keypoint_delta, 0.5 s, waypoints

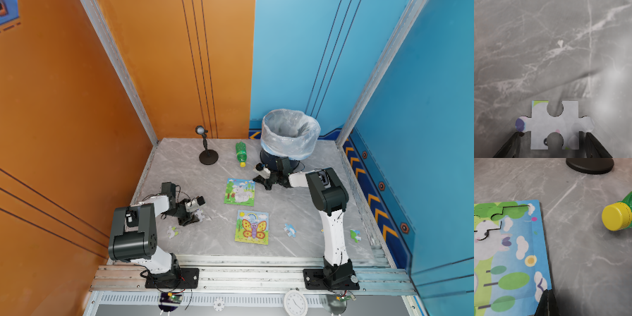R 92 880 573, -83 51 24, 28 -1 96, 0. L -200 882 381, 50 84 19, 36 -1 -93, 55. Camera 897, 0 77 64, 100 1 0

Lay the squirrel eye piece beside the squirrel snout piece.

R502509497504507498504508498 L500501499497500507503500492
